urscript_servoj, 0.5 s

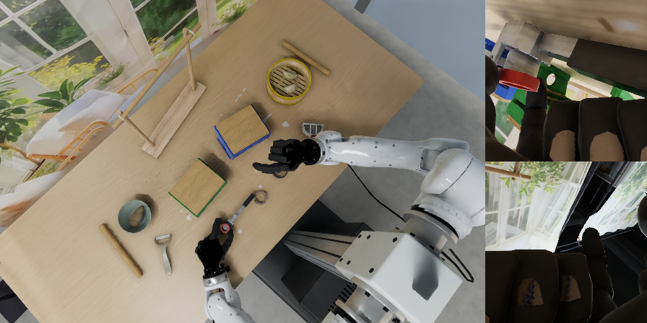R joints -99 -53 60 -101 -90 -3 -59, 351 -35 245, 31 85 -42, -40 -29 -87, 36, tips -11 -130 179, -4 -186 184, 3 -140 115, 13 -136 104, 23 -130 90. L joints 113 -62 -82 -79 58 -37 28, 315 169 38, -1 -92 -38, 100 -2 2, 28, tips -28 132 183, -26 182 185, -9 137 114, 2 136 103, 13 133 91. Camera 287 129 1130, 12 -16 -98, -75 -66 1
servoj([-1.7295, -0.9322, 1.0445, -1.7625, -1.5711, -0.0497, -1.0279]) # right
rq_move(158) # right
set_thumb([-0.011, -0.130, 0.179]) # right
set_index([-0.004, -0.186, 0.184]) # right
set_middle([0.003, -0.140, 0.115]) # right
set_ring([0.013, -0.136, 0.104]) # right
set_little([0.023, -0.130, 0.090]) # right
servoj([1.9742, -1.0872, -1.4305, -1.3776, 1.0100, -0.6531, 0.4932]) # left
rq_move(178) # left
set_thumb([-0.028, 0.132, 0.183]) # left
set_index([-0.026, 0.182, 0.185]) # left
set_middle([-0.009, 0.137, 0.114]) # left
set_ring([0.002, 0.136, 0.103]) # left
set_little([0.013, 0.133, 0.091]) # left

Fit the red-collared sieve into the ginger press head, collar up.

rq_move(151) # right
set_index([-0.003, -0.186, 0.184]) # right
servoj([1.9764, -1.0822, -1.4323, -1.3717, 1.0065, -0.6591, 0.4932]) # left
rq_move(237) # left
set_index([-0.027, 0.182, 0.185]) # left
